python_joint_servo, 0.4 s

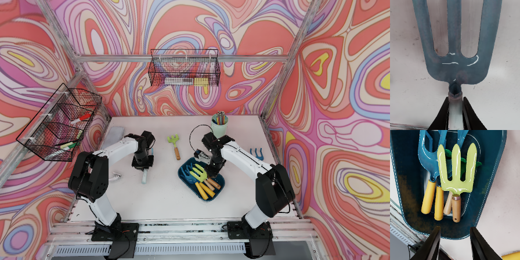R joints 31 92 70 -67 -6 -23, 238 -143 121, -2 11 -99, 80 -59 -8, 42. L joints -18 103 70 -60 -3 -19, 290 213 63, -4 6 -100, 0 -100 -6, 20. Camera -126 -54 899, 64 -1 -77, -1 -100 0
right.servo_j([0.541, 1.599, 1.227, -1.166, -0.101, -0.406])
right.gripper.move(0.042)
left.servo_j([-0.323, 1.797, 1.226, -1.047, -0.047, -0.338])
left.gripper.move(0.020)

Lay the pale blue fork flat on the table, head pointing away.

right.servo_j([0.557, 1.644, 1.220, -1.143, -0.081, -0.398])
right.gripper.move(0.036)
left.servo_j([-0.325, 1.809, 1.201, -1.010, -0.050, -0.333])
left.gripper.move(0.007)
